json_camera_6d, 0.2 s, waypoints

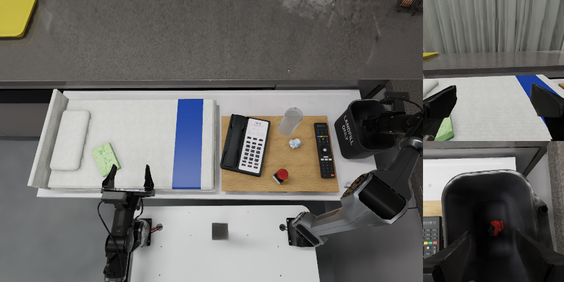R 555 -61 811, 7 -9 99, 100 0 -7, 61. L -260 88 768, 3 -95 30, 100 2 -1, 99. Camera 933, -4 -33 -94
{"right": {"position": [0.555, -0.061, 0.811], "rotation": [-0.002, -0.996, -0.093, 0.998, 0.004, -0.066], "gripper": 0.061}, "left": {"position": [-0.260, 0.088, 0.768], "rotation": [0.001, -0.304, -0.953, 1.000, 0.025, -0.006], "gripper": 0.099}}

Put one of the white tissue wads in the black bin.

{"right": {"position": [0.555, -0.068, 0.802], "rotation": [-0.010, -0.993, -0.117, 0.997, -0.001, -0.079], "gripper": 0.062}, "left": {"position": [-0.260, 0.088, 0.768], "rotation": [0.001, -0.304, -0.953, 1.000, 0.025, -0.007], "gripper": 0.099}}
